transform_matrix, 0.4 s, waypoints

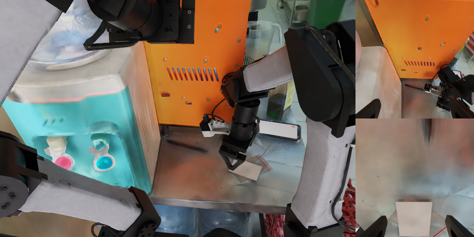R 268 -46 42, 3 8 -100, 93 -38 0, 80. L 192 113 426, 88 -3 -48, -3 -100 2, 92. Camera -248 6 565, 78 16 -60, 14 -99 -8
right matrix: 0.379 0.925 0.031 0.268 0.922 -0.380 0.076 -0.046 0.082 0.000 -0.997 0.042; gripper: 0.080
left matrix: 0.480 -0.027 0.877 0.192 0.001 -1.000 -0.031 0.113 0.877 0.016 -0.480 0.426; gripper: 0.092

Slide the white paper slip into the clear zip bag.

right matrix: 0.380 0.925 0.017 0.266 0.922 -0.381 0.071 -0.042 0.072 -0.011 -0.997 0.041
